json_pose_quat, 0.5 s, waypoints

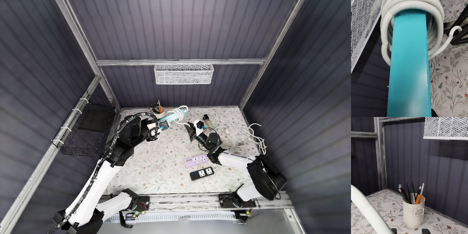R 367 -31 270, 74 66 13, 66 -75 2, 23. L 292 126 397, 76 -53 -38, -61 -37 -70, 30. Camera -86 49 912, 63 -1 -78, -2 -100 -1
{"right": {"position": [0.367, -0.031, 0.270], "rotation": [0.261, -0.616, -0.240, -0.704], "gripper": 0.023}, "left": {"position": [0.292, 0.126, 0.397], "rotation": [0.068, -0.618, 0.557, -0.551], "gripper": 0.030}}

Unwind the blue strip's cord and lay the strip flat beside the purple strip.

{"right": {"position": [0.371, -0.029, 0.268], "rotation": [0.264, -0.621, -0.237, -0.699], "gripper": 0.000}, "left": {"rotation": [0.068, -0.618, 0.556, -0.551], "gripper": 0.000}}
